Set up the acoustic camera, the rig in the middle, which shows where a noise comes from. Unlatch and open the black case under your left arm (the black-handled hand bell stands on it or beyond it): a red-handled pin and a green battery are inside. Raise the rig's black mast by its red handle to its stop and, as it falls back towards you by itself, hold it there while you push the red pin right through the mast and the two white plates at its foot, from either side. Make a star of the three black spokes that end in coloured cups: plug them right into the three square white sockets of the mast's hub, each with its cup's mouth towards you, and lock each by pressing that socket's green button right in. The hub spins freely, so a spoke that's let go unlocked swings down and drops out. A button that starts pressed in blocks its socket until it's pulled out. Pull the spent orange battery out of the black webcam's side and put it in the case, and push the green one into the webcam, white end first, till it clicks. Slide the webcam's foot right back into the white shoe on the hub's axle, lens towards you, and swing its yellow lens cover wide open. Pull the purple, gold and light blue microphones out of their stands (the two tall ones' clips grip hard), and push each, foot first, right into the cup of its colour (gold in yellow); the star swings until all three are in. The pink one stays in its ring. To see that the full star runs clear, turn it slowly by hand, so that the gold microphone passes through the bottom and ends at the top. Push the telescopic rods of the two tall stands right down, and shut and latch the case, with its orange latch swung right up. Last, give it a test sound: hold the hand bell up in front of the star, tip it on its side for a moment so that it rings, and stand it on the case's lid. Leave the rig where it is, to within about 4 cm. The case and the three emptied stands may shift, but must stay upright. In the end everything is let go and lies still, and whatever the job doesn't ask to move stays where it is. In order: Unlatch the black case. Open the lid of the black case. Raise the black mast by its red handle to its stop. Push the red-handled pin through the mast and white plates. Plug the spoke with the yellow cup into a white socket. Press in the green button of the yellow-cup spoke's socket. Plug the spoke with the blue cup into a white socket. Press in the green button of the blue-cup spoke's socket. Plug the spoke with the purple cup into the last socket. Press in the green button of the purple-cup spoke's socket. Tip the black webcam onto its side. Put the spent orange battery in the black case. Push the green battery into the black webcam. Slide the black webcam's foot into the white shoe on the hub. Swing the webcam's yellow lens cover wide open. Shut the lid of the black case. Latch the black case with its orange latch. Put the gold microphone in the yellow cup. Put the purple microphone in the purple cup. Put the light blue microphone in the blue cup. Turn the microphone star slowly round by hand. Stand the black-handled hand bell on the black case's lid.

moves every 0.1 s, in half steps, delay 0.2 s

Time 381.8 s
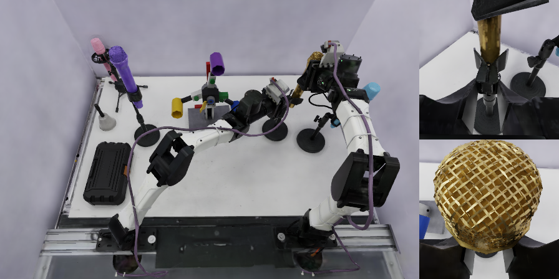C559 R582669420473540587596518522033 L571685407583507556556500417028

R510452518519504497490 L498528501497498505490
R510452518519504497490 L497526500495498507490
R509454516519502497490 L496526501495498507490
R509454516519502497490 L496526501495498507490
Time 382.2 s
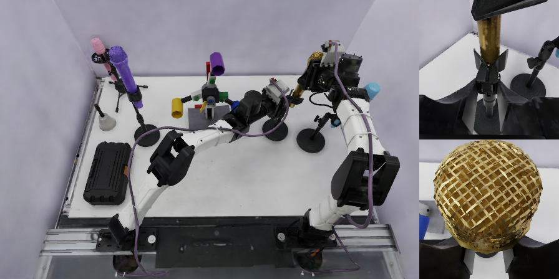C559 R583669420473541587596518522033 L571685407583505556556500417028

R509454516519502497490 L497526500495498507490
R507456515519502497490 L494526500495498507490
R506456516519502497490 L494522500495500507490
R504458515519502497490 L494522500495500507490
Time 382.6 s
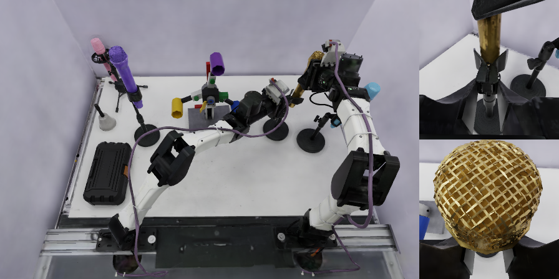C559 R583668420473541587596518521033 L571685407583504556556500417028

R504460515517502496490 L496522498496500508490
R505464512516502497490 L497522497496500508490
R502478506510500497490 L497520497496502508490
R484508490497494503490 L497520497496502508490
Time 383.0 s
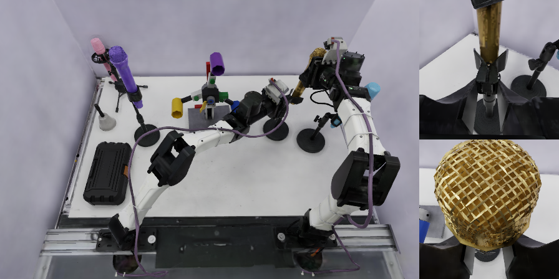C559 R586662423477533592597514519033 L571685408582504557557499418028

R476526484488492505490 L497520497496502508490
R477530482488492505490 L497520497496502508490
R480528483488492505490 L497520497496502508490
R483530483487494503490 L497520497496502508490
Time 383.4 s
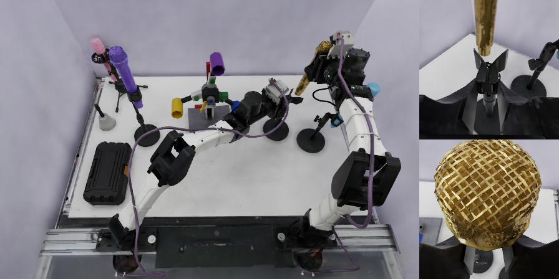C559 R587660424478529593597512519033 L571685408582504557557499418028

R486530486487496503490 L497520497496502508490
R489530491488498502490 L497520497496502508490
R493522495491498502490 L497520497496502508490
R496512498 L497520497496502508490
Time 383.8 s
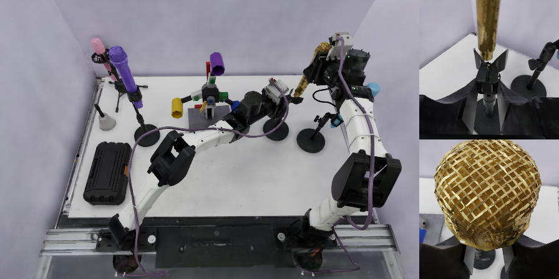C559 R586662422476532592597514520033 L571685408582504557557499418028

L497520497496502508490
R501500504 L497520497496502508490
R501498504 L497520497496502508490
R501500504 L497520497496502508490
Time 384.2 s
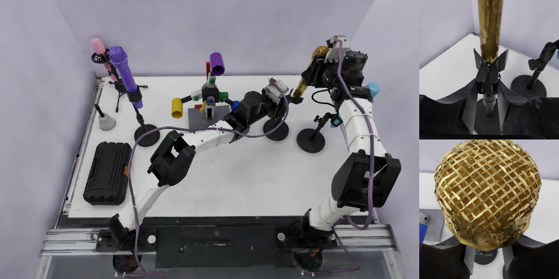C559 R585663422475534591597515521033 L571685408582504557557499418028

R501498504 L497520497496502508490
R501498504 L497520497496502508490
R501498504 L497520497496502508490
R501498504 L497520497496502508490
R501498504 L497520497496502508490
R501498504 L497520497496502508490
R502474506 L497514497496502508490
R504450507 L497508497496502508490
R505430509 L497504497496502508490
R505430506 L497500497496502508490
R504450502 L497498497496502508490
R503482497493500501490 L497498497496502508490
R503496497491500502490 L497496497498502507490
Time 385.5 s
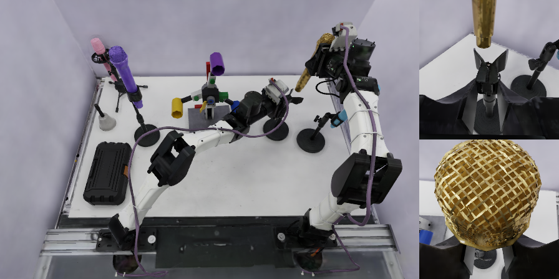C559 R586650424476530592597513521033 L571685408582505557557499418028

R503498497491500502490 L496494495498502507490
R504488499493500501490 L496492495498502507490
R506480500 L496492495498502507490
R504480499 L496490495498502507490
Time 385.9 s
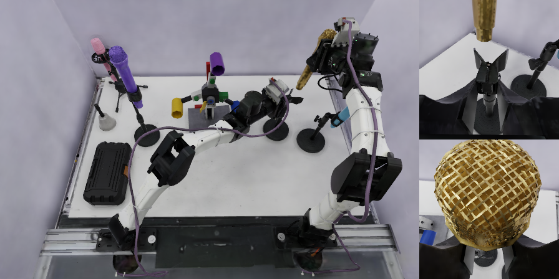C559 R586649424475533591597515521033 L571685408582505557557499418028

R504484499 L496488495498502507490
R504486499 L496488495498502507490
R504492499 L496488495498502507490
R504496499 L496488495498502507490
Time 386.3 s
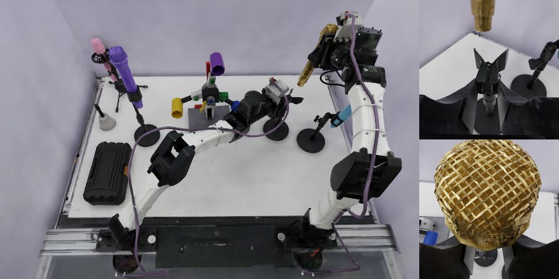C559 R586645424475532591597515521033 L571685408582505557557499418028

R506502498 L496488495500502506490
R504504499 L498488494500502506490
R504502499 L498486494500504506490
R506500500 L498486494500504506490
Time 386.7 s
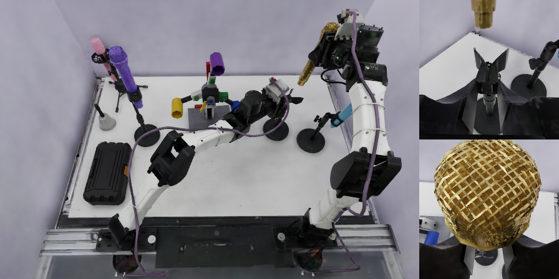C559 R586644424475533591597515521033 L571685408582506557557499418028

R506500500 L498486494500502506490
R503498500 L498486494500502506490
L496488495500502506490
L496488495500502506490
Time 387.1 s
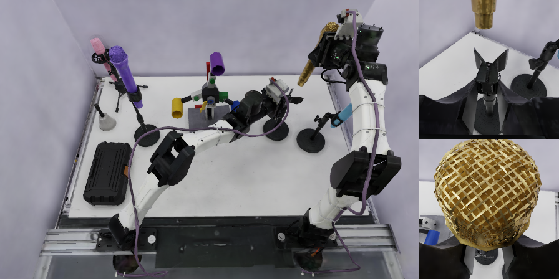C559 R586645424475534591597515521033 L571685408582506557557499418028

L498488494500504506490
L498486494500502506490
L498486494500504506490
L498488494500504506490
L498486494500502506540
L498486494500504506540
L498486494500504506540
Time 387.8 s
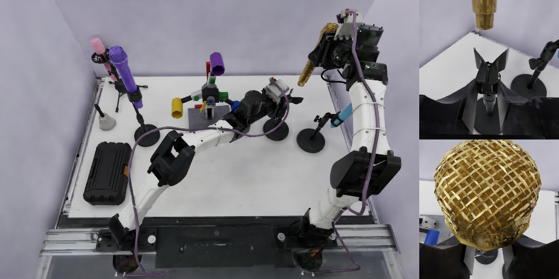C559 R586645424475534591597515521033 L571685408582506557558499418030

L504438499508504488526
L514384504519502473522
L516366507523502468514
L516368507523502468500
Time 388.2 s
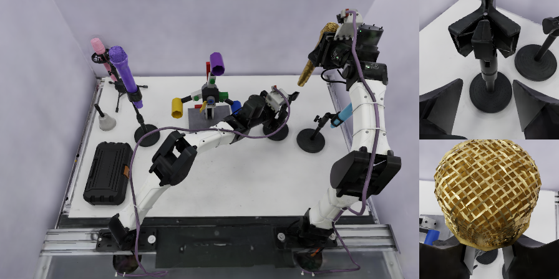C559 R586645424475534591597515521033 L568702406579527555557500418088

L515370508523502468500
L515374506521502469500
R498482476507494496490 L499392493518502472500
R496464451514490491490 L480420483515500477500
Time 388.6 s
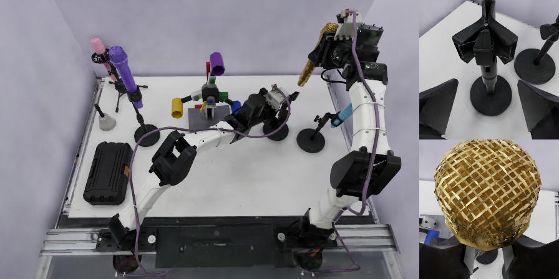C559 R586645424475534591597515521033 L569696407580522556557501418089

R492448428518484487490 L464462473509500482500
R493446430518486487490 L468506477501500492500
R494438424522484486490 L467532476497498497500
R490450422520482486490 L461542473496496498500
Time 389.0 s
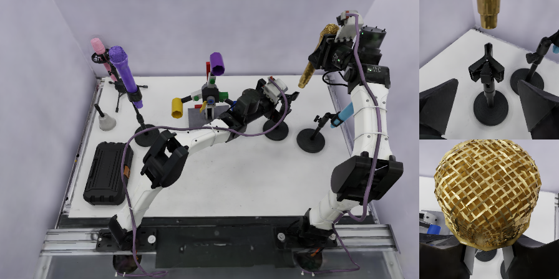C559 R585640418471530591596510527033 L566680403582508557557501418089

R488464418517480483490 L448546466492494499500
R491474437512484487490 L458528475495494497500
R476482437514484486490 L448510473493488495500
R461496436514482486490 L439508468490482495500
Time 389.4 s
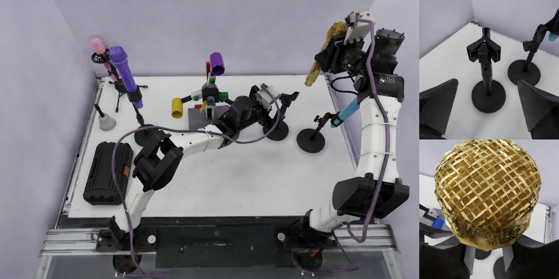C559 R583630407466522591594499535033 L560685398582511556557499418089

R452508431514478483490 L421524456483478499500
R440506433521478482490 L416524456480474498500
R426504440527474480490 L416524456477472498500
R417514445527474480490 L419530453476472499500
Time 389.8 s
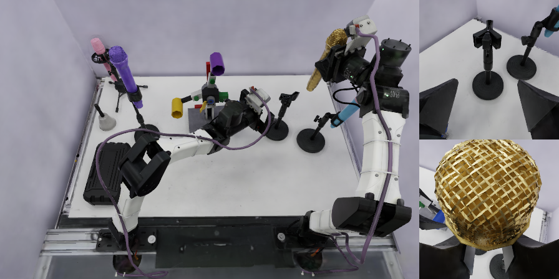C559 R579629397461519590590491542033 L549681392578512561562495422089

R440510467521482485490 L442540468480478501500
R446514470521484485490 L440550467477478507500
R446516470524486485490 L433562465474476509500
R432528460524484482490 L417576452468474511500
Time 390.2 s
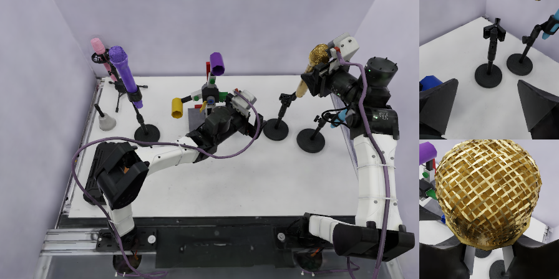C559 R568630389451513586583479551033 L540674386573510567568488428089

R450518469520490486490 L435568463473478512500
R454510471524490485490 L433558465474476509500
R454514473524492485490 L431562464472476510500
R438530466523488483490 L416580453468472514500
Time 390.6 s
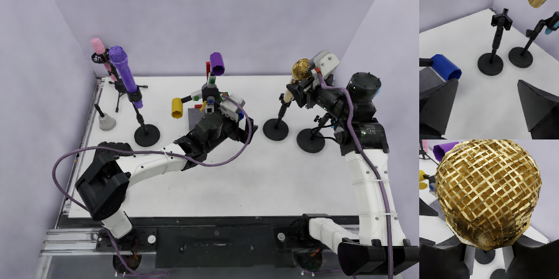C559 R557632381441508581575468558033 L531673379568515572573482434089

R451526473518492487490 L432576463470478515500
R457518474521494488490 L427568473472476513500
R458518475522494486490 L421570481468474514500
R442528468524490482490 L402580480463470518500
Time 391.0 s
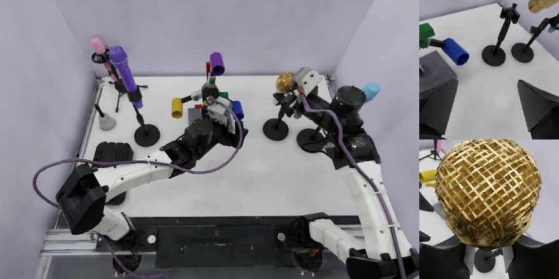C559 R547635375434505575567458561033 L521672373562520576578476442089

R454526476518494487490 L420578486467476517500
R457524476520496486490 L415574501469474516500
R458522478522496486490 L408578515466472518500
R444528468526492484490 L394580524463470521500
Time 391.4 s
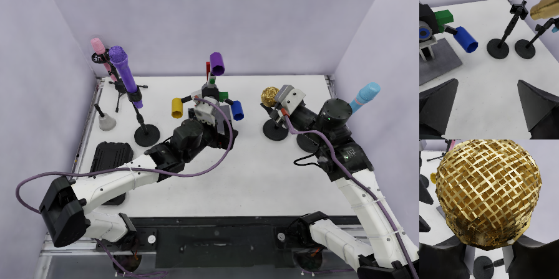C559 R537637369428503569558448563033 L512670369557526578582470451089

R457526476518494487490 L418574517469476519500
R458522478521498488490 L422558513470478515500
R458522478522498486490 L426546515471480512500
R443528470524494485490 L412538522467476510500
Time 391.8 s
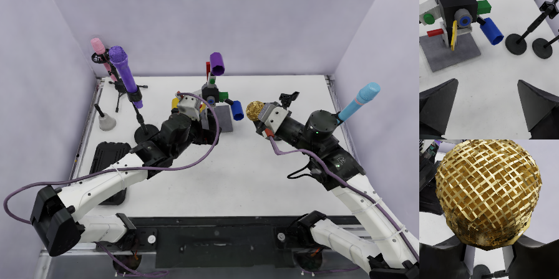C559 R528640362422502563548438562033 L498673372546537581588469465089

R457526476519496489490 L429534521474480509500
R460522481521498488490 L432534516471482509500
R458524481522498489490 L431540511468484509500
R440530469524492485490 L418538517465480508500
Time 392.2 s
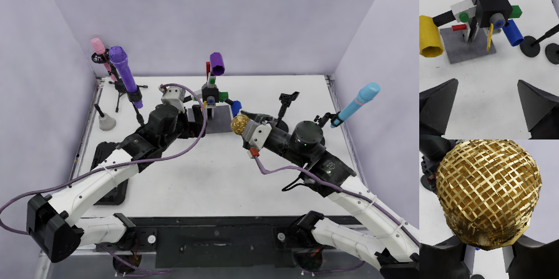C559 R519642356417502556538429559033 L486671375536543583592467477089

R451530476518494487490 L432538516470482507500
R453530482520496486490 L434540511470484507500
R452530480521496488490 L432540510467486507500
R437532469524492485490 L418536517464482507500
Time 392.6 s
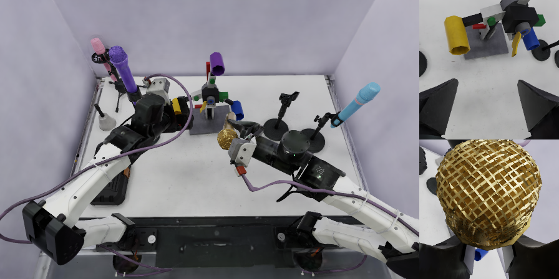C559 R510645350413503549528421555033 L475669378529550582593466488089

R448532476518494487490 L432538518470484507500
R451532479518494487490 L468552509472492508500
R451528479521494488490 L496570501472500508500
R438532466525490487490 L504570502475502508500
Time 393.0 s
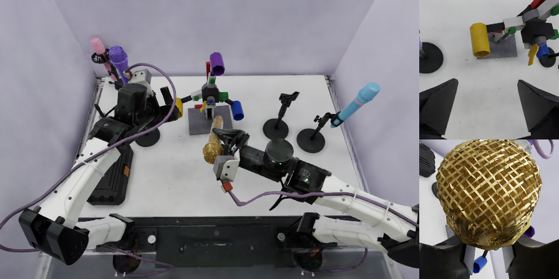C559 R501648344409505541518415549033 L464665380522554581593464499089

R450530472519492489490 L502562506480500507500
R452538486519492489490 L504558507482500507500
R452544499522492489490 L502552509484500506500
R442554497524490488490 L500540506488500505500
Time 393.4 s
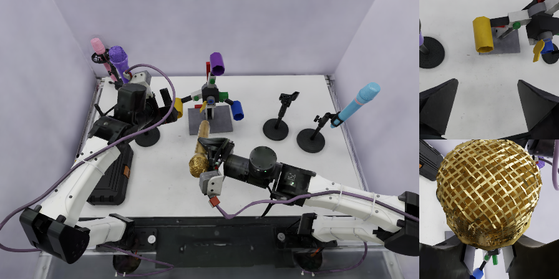C559 R492651338406508534508410542033 L464669380522559578594465500089

R444574511522488486490 L498524501493500504500
R452582517521486488490 L499512498
R459582529521484490490 L500506497
R472558526517488496490 L499506498
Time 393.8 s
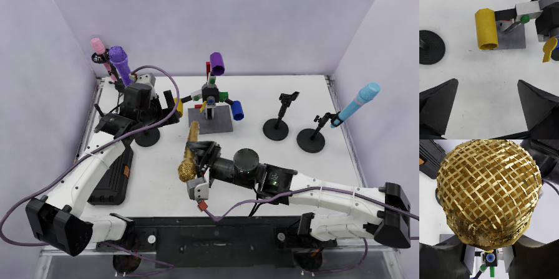C559 R483661339405513530498406533033 L464673381521563575594467501089

R476556531517488499490 L499506498
R475556529517486499490 L497506500
R470568536519484497490 L497504500
R478564529515488496490
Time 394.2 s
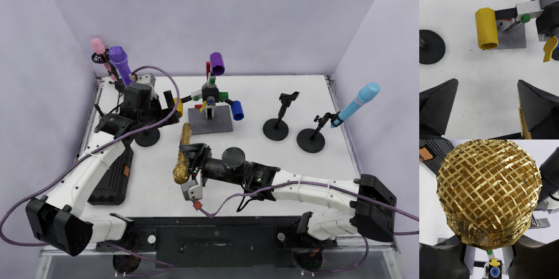C559 R478670344404515525492404526033 L464673380521563575594467502089

R481562527513488494490
R484548524513488497490
R483544530513490500490
R485544531512492498490
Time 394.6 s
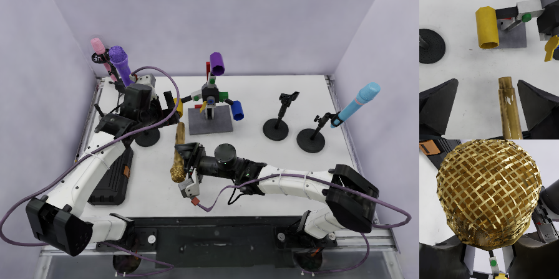C559 R474680350404519520486403520033 L464673380521563575594467502089

R490526522510494502490
R493504519510494505490
R495488522508496506490
R496486527506498508490
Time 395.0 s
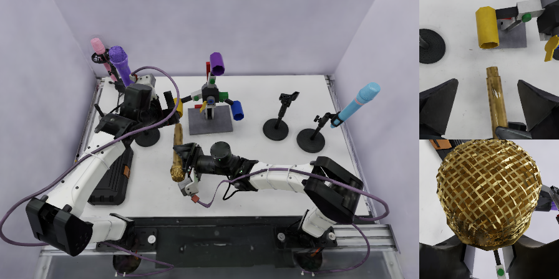C559 R472688354404522517481403517033 L464673380521563575594467502089

R496490527505500506490
R497492524502500506490
R497496521
R498492523
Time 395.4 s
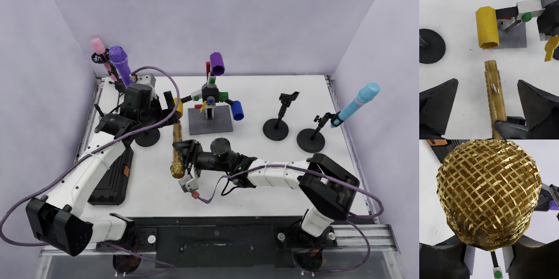C559 R471688357404521517482403515033 L464673380521563575594467502089

R498492520
R500492513
R499492508
R500492506
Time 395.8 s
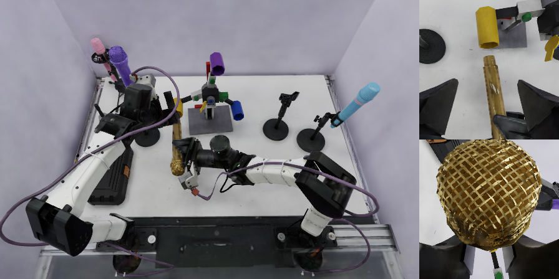C559 R471688359404520516482403515033 L464673380521563575595467501089

R501492507
R501492507
R501492507
R501494504
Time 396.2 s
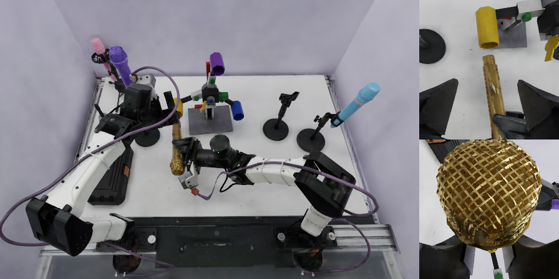C559 R471688359403520516483403515033 L464673380521563575595467501089

R501496502
R501500502
hold
hold
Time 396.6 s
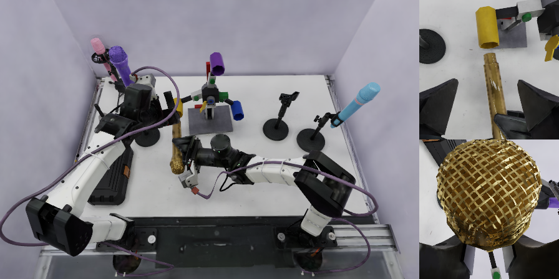C559 R471687360403518517484402514033 L464673380521563575595467501089

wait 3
R502504509
R503506516
R504506520
R502502514
R500496506
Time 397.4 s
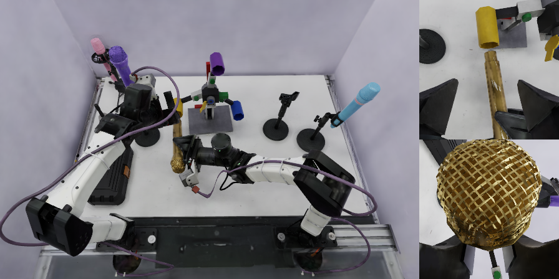C559 R471688362403519517484402515033 L464673380521563575595467501089

R497494503
R495496510
R496496508
R496498514
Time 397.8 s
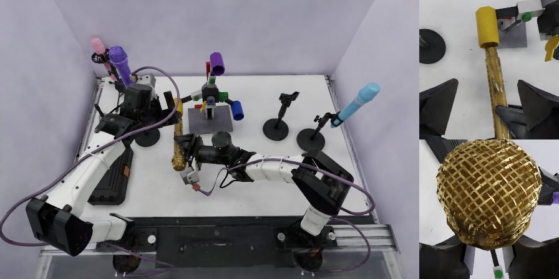C559 R471688363403519517484402515033 L464673380521563575595467501089

R498498513
R496496511
R498498507
hold
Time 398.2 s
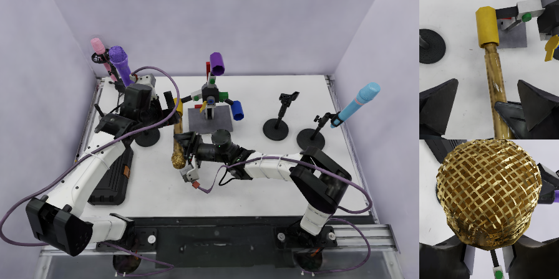C559 R471688365403518517484402515033 L464673380521563575595467501089

hold
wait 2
R496496508
R494494515
R496496514
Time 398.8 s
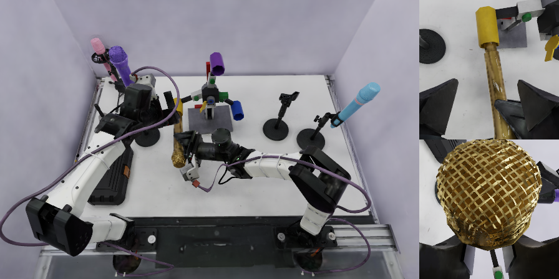C559 R471688366403518517484402515033 L464673380521563575595467501089

R499502508
R500508500
R500508497
R500510506
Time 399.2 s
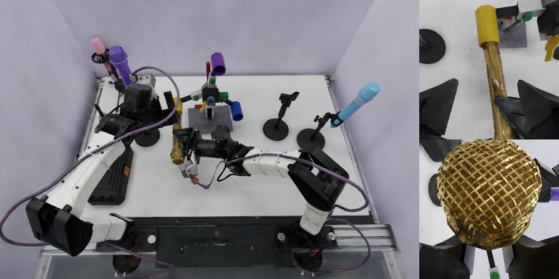C559 R470687368403517517486402514033 L464673380521563575595467501089

R499510511
R499510514
R501512517
R501510517
R501510517
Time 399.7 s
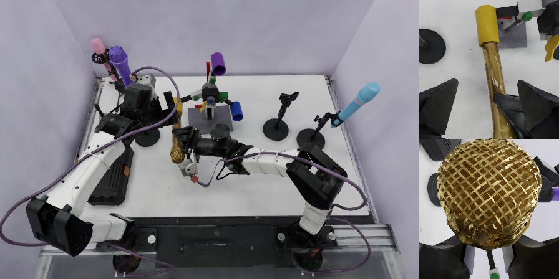C559 R470687369403517517485402514033 L464673380521563575595467501089

R503510516
R503508510
R503508503
R501508502
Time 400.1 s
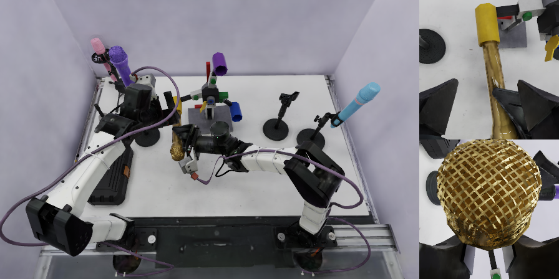C559 R470687372403517517485402513033 L464673380521563575595467501089

R503508500
R503508500
R503508500
R503508500
R501506502
R501504502
hold
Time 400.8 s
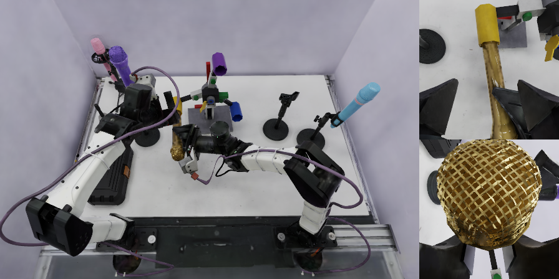C559 R470688372403518517484402514033 L464673380521563575595467501089

hold
hold
hold
R499500511
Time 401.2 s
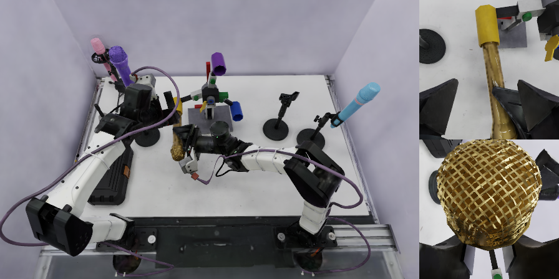C559 R470688372403518517484402514033 L464673380521563575595467501089

R498502523
R497502531
R497504534
R498502520
R497500515
R497498515
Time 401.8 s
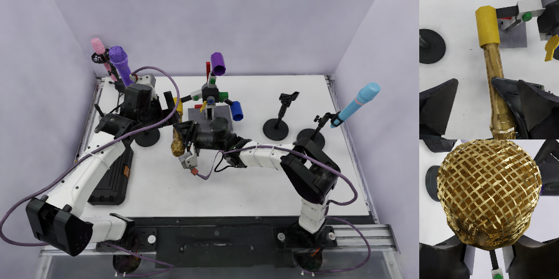C559 R470689377403518517484402515033 L464673380521563575595467501089

R497498518
R497498515
R498498513
R498498513
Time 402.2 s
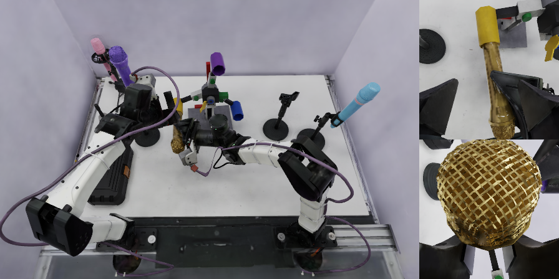C559 R469690379403519517484403516033 L464673380521563575595467501089

R497498515
R499498514
R499498508
R501496507
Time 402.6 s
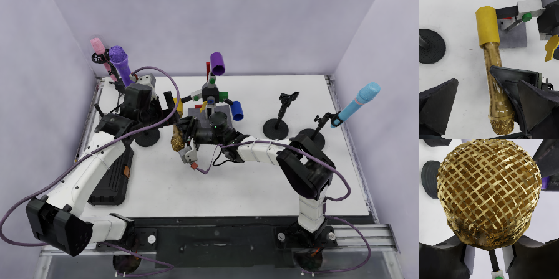C559 R469690381403518517484402515033 L464673380521563575595467501089

R500498506
R500498506
R501498504
R501498504
R501498504
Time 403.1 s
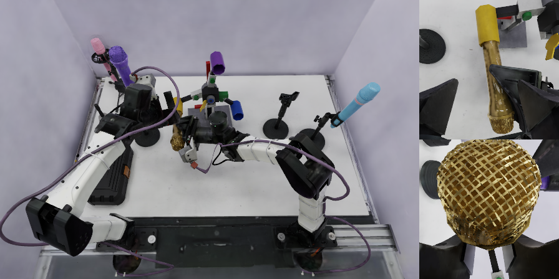C559 R469690382403518516484402515033 L464673380521563575595467501089

hold
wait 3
L479498478502504506500
L458494457505508512500
L445492441509510516500
